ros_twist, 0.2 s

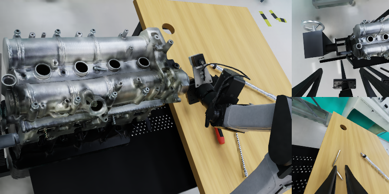R 451 -350 62, 84 -15 -52, 11 -89 44, 21. L 270 274 307, 44 -2 -90, 0 -100 2, 92. Camera 1 214 740, 44 -44 -78, -22 -90 38

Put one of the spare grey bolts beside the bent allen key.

right_twist: {linear: {x: -0.088, y: 0.005, z: 0.204}, angular: {x: -0.08, y: 0.18, z: 0.42}}
right_gripper: {position: 0.022}
left_twist: {linear: {x: 0.000, y: 0.000, z: 0.000}, angular: {x: 0.00, y: 0.00, z: 0.00}}
left_gripper: {position: 0.092}
